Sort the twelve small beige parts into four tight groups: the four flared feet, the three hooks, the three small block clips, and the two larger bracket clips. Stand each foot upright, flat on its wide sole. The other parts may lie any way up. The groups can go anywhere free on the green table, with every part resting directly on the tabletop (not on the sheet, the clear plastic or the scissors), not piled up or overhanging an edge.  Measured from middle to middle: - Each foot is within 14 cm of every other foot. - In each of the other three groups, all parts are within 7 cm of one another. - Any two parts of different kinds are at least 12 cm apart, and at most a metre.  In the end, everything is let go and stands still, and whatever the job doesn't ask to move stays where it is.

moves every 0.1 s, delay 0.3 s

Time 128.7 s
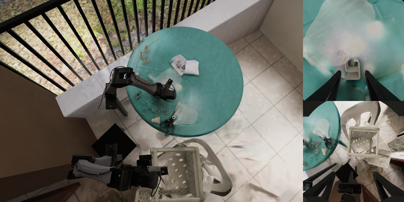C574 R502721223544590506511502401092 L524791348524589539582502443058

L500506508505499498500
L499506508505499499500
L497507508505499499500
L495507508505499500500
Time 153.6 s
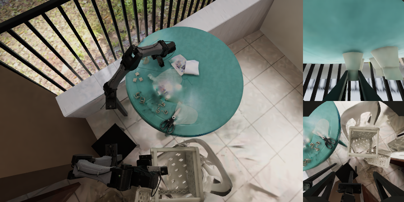C574 R502721223544590506511502401092 L502785430465578552416499446025

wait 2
L502485497499500498500
L504470494498499497500
L504464492493496492500
L501464489487493488500
L496470484482491486500
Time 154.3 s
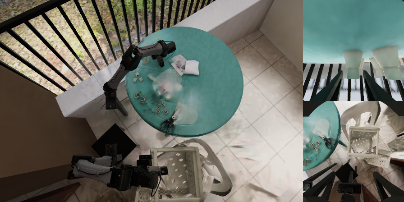C574 R502721223544590506511502401092 L502784430465578552416499446048

L491472482480490484500
L488473481479488483500
L488471479479488482500
L491467477480488480500
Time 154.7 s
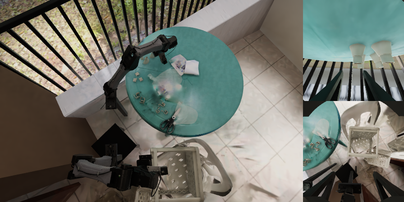C574 R502721223544590506511502401092 L506775429473586544418503443048

L493465474480488479500
L493466473480488478500
L493468473479488478500
L492471472479488478500
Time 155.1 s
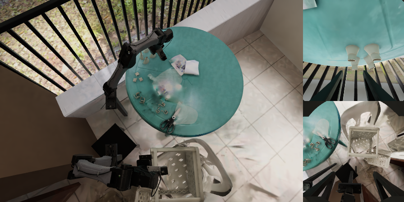C574 R502721223544590506511502401092 L502771426483595525424503435048

L491475470478488479500
L491477468477488480500
L493476469477488479500
L493475468477489479500
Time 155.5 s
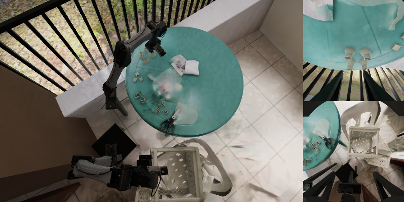C574 R502721223544590506511502401092 L500764422500600508432506427048

L493473468478489478500
L497477474483491483500
L502481480489494487500
L505485486493496491500
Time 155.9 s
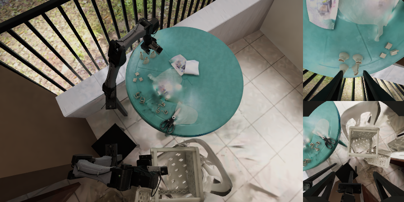C574 R502721223544590506511502401092 L496760416517598489441501420048

L504488488494497494500
L503488490496497495500
L502488491496497495500
L501489492497497496500
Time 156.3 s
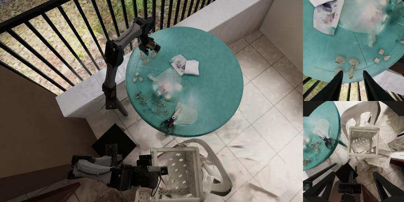C574 R502721223544590506511502401092 L495758413526595482444499417048

L500492494498498497500
L499497497
L498501499
L498503500
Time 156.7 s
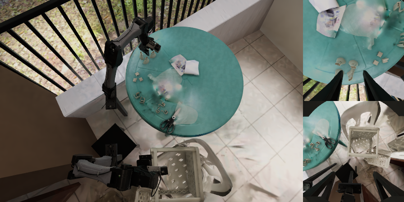C574 R502721223544590506511502401092 L497755411530593480445500416048

L498503500
L499502500
hold
hold
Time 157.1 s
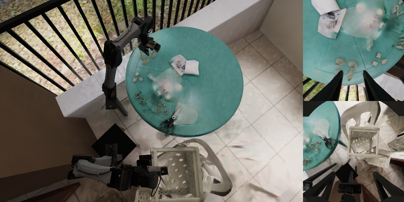C574 R502721223544590506511502401092 L496754410531593480446500416048

hold
hold
hold
hold
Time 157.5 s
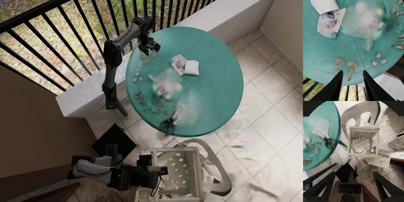C574 R502721223544590506511502401092 L496755410531593479446499416048

hold
hold
hold
hold
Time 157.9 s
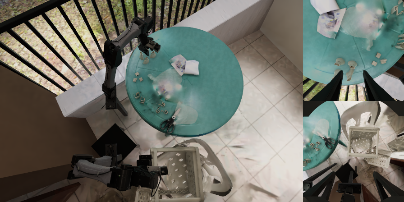C574 R502721223544590506511502401092 L496755410531593479446499416048

hold
hold
hold
hold
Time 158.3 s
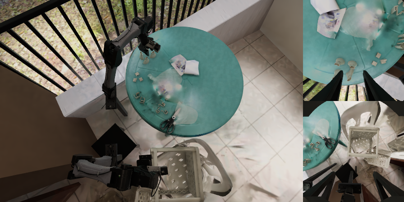C574 R502721223544590506511502401092 L496755410531593479446499416048

done
